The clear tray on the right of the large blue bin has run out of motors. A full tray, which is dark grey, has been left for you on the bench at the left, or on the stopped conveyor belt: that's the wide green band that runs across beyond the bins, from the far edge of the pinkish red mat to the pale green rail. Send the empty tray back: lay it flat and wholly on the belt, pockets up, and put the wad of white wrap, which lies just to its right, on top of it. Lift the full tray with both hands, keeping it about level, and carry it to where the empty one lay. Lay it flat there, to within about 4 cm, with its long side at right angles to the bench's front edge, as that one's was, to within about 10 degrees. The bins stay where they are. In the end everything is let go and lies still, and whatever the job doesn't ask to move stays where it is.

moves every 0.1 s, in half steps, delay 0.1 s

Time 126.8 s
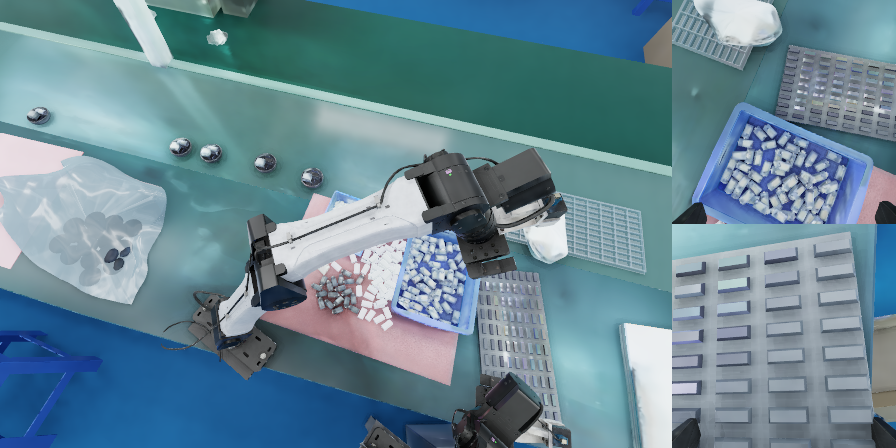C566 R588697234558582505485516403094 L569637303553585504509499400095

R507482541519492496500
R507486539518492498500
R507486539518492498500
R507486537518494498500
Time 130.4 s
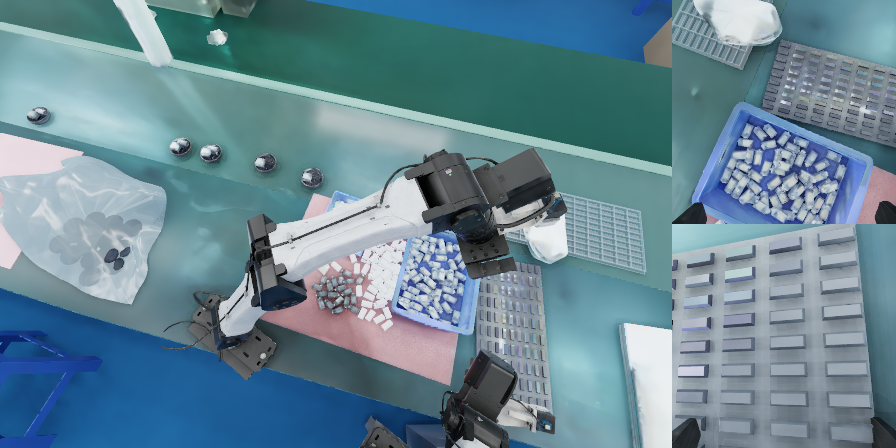C566 R583696241558581507481522404094 L569637303553585504509499400095

R505504505
R505504505
R505504505
R505504505
R505504505
R506504503
R506504503
R505502491
R503500478
R506478472
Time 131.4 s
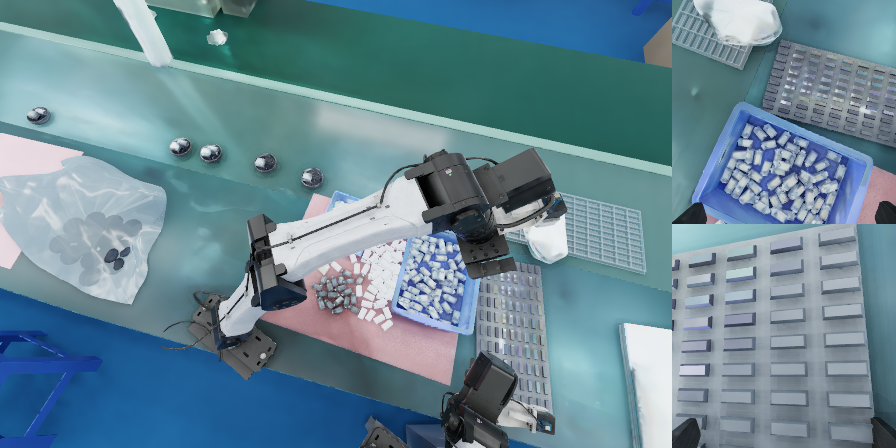C566 R583696241558581510481526405094 L569637303553585504509499400095

R506456469
R518420468491498495500
R535382476487496490500
R550362486484486486500
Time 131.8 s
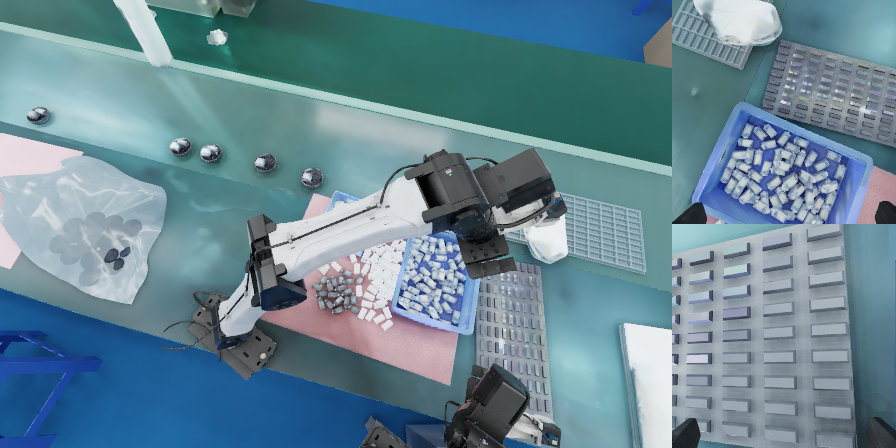C566 R583685240554583515481530407094 L569637303553585504509499400095

R552366487480474483500
R548390486474462484500
R546404490470452484500
R547414498470448482500
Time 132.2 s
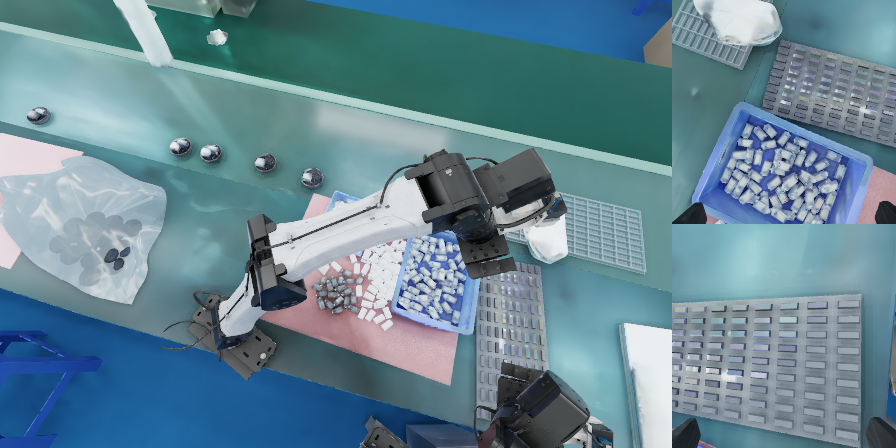C566 R589668241553582521496527404094 L569637303553585504509499400095

R548418504470444480500
R548420506473444478500
R548418506473444478500
R550414507475444477500
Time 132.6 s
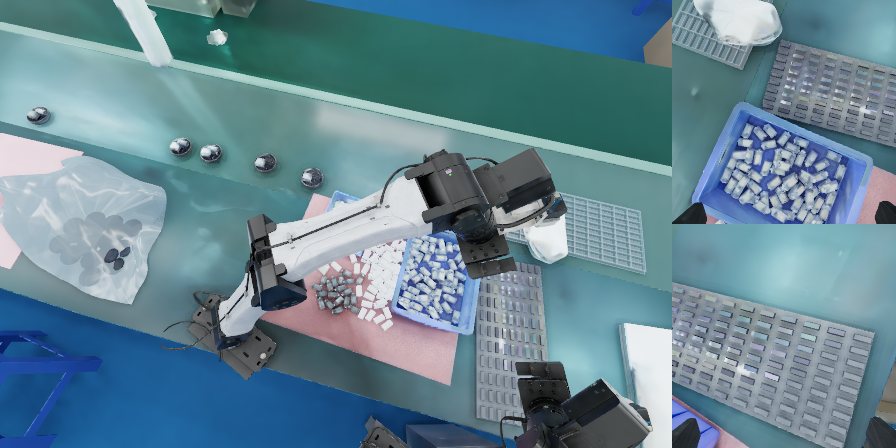C566 R593660244548583527518521404094 L569637303553585504509499400095

R550416505475444477500
R548422502475446477500
R546424502475446477500
R546424504477444477500
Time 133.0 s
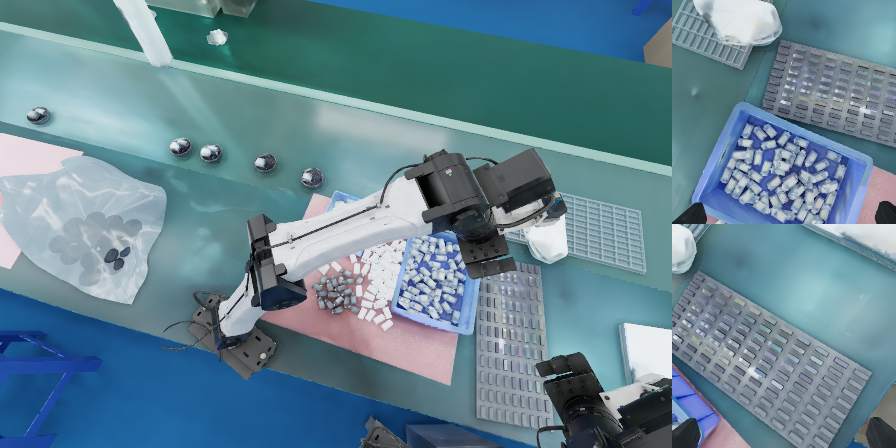C566 R599648248542584535546514412094 L569637303553585504509499400095

R546424502477444475500
R535444495481460477500
R522466489483474480500
R514484482486486484500
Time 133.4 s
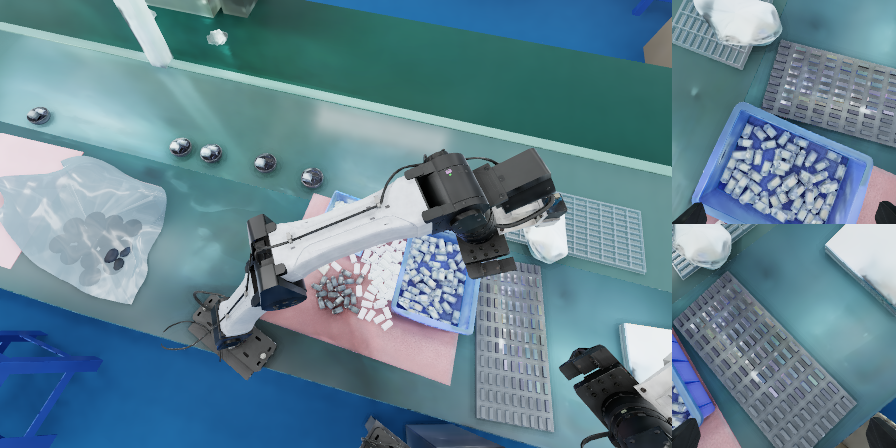C566 R602642250537584540562509422094 L569637303553585504509499400095

R519486480488494484500
R525482481490498483500
R527480481490500481500
R526480483492502483500
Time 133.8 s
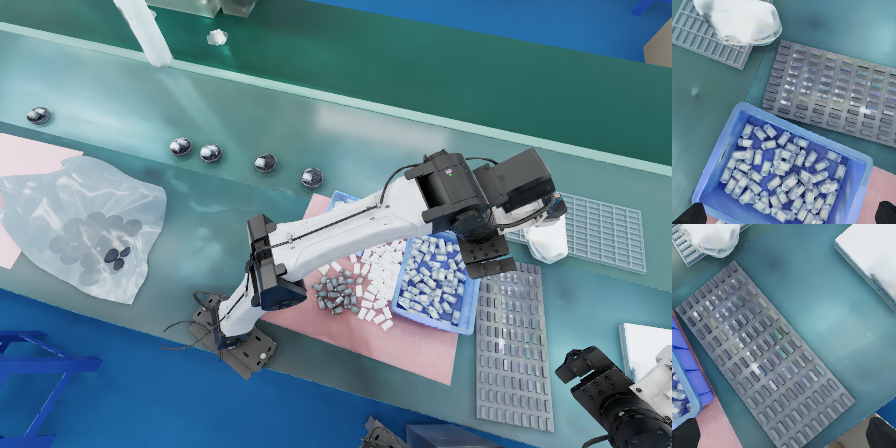C566 R602641249538584539565506424094 L569637303553585504509499400095

R522486487494502485500
R515488492497502490500
R508492497499502494500
R504494501
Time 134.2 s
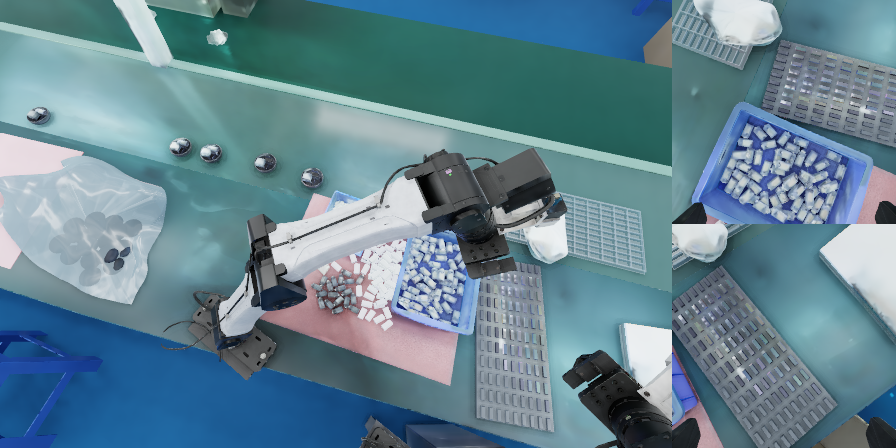C566 R604640248542583536564501424094 L569637303553585504509499400095

R502496500
R500496502
hold
hold
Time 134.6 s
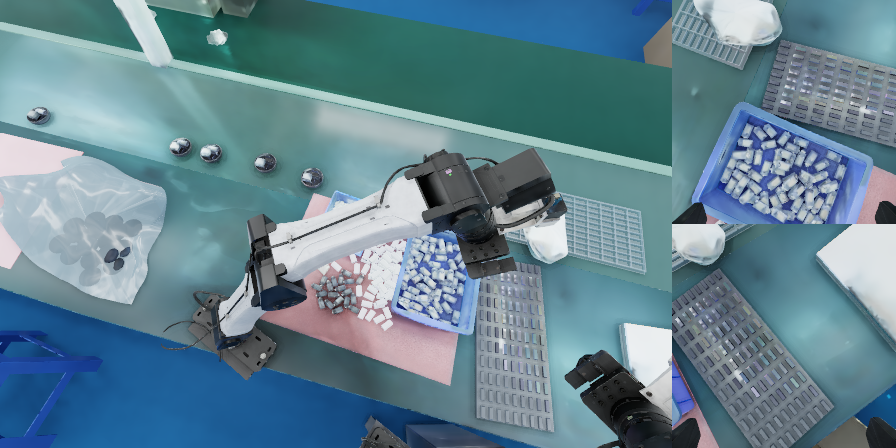C566 R604640248542583537564501423094 L569637303553585504509499400095

hold
hold
hold
hold
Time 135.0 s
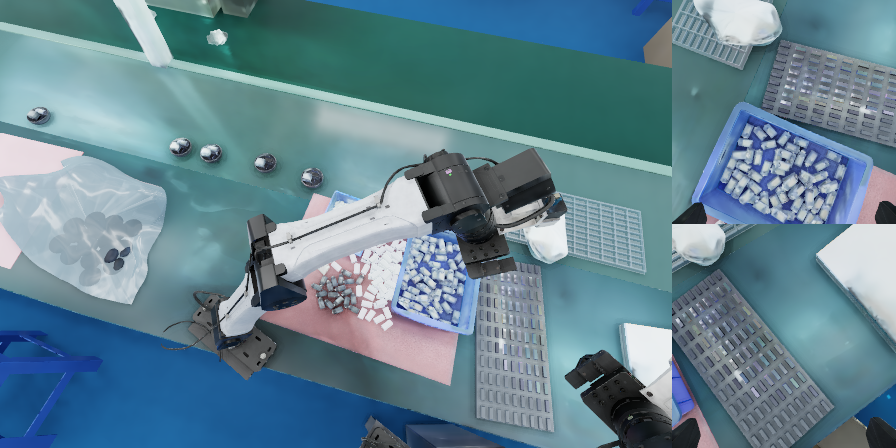C566 R604640248542583537564501423094 L569637303553585504509499400095

hold
hold
hold
hold
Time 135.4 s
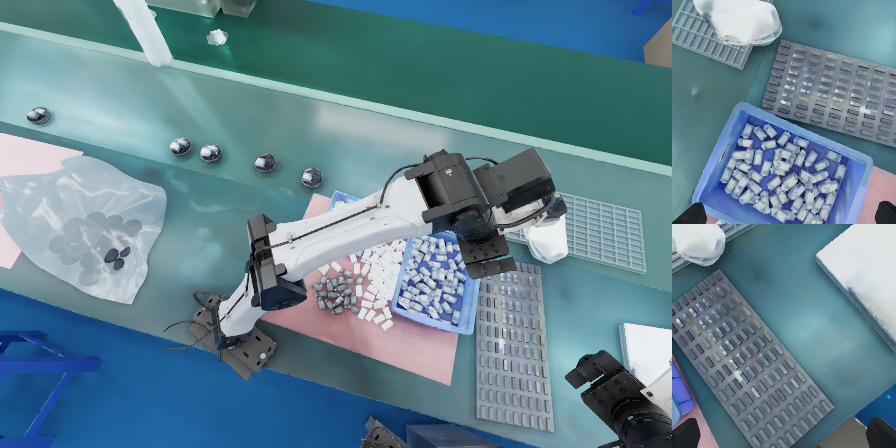C566 R605640248543583537564501423094 L569637303553585504509499400095

hold
hold
hold
hold
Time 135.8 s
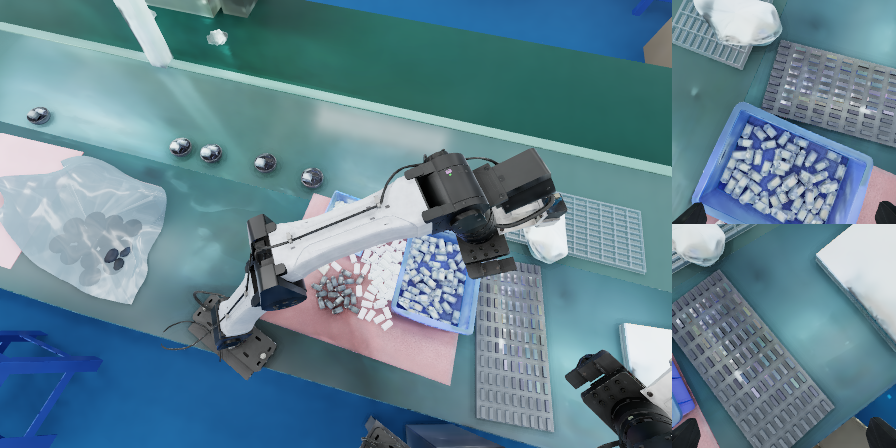C566 R605640248543583537564501423094 L569637303553585504509499400095

done
